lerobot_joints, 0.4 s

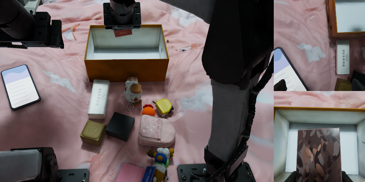R joints 37 109 103 -54 19 30, 410 22 329, 57 2 -82, 3 -100 0, 57. L joints 1 67 77 -72 3 3, 261 215 376, 47 -4 -88, -5 -100 2, 86. Camera -130 11 677, 62 -5 -78, -5 -100 2
{"right_j1.pos": 37.2, "right_j2.pos": 108.9, "right_j3.pos": 103.3, "right_j4.pos": -54.4, "right_j5.pos": 19.5, "right_j6.pos": 30.1, "right_grip.pos": 61, "left_j1.pos": 1.2, "left_j2.pos": 66.9, "left_j3.pos": 76.7, "left_j4.pos": -72.0, "left_j5.pos": 2.6, "left_j6.pos": 2.8, "left_grip.pos": 92}

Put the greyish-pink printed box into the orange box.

{"right_j1.pos": 37.8, "right_j2.pos": 127.3, "right_j3.pos": 125.8, "right_j4.pos": -60.7, "right_j5.pos": 20.0, "right_j6.pos": 32.1, "right_grip.pos": 59, "left_j1.pos": -13.0, "left_j2.pos": 59.4, "left_j3.pos": 59.3, "left_j4.pos": -57.6, "left_j5.pos": -6.4, "left_j6.pos": -11.2, "left_grip.pos": 83}
